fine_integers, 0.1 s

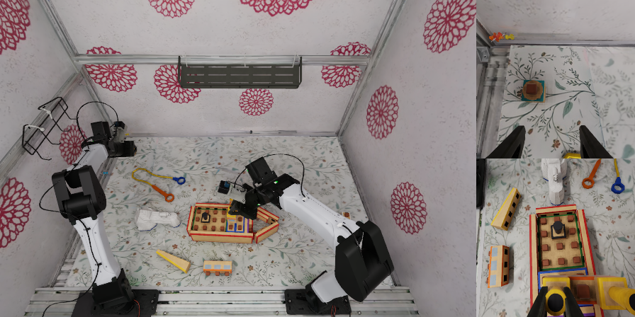R 245 -36 165, 6 67 -74, 99 -14 -5, 17. L 586 435 91, 67 -3 -74, -2 -100 2, 55. Camera -130 -65 890, 63 1 -77, 0 -100 -1
24534,-3636,16465,-19299,-16497,-6936,1739,58620,43540,9095,29063,-159,11104,5500

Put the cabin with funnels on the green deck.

22665,-3320,16710,-18404,-16893,-7010,0,60166,45256,8033,28818,-598,11716,5546
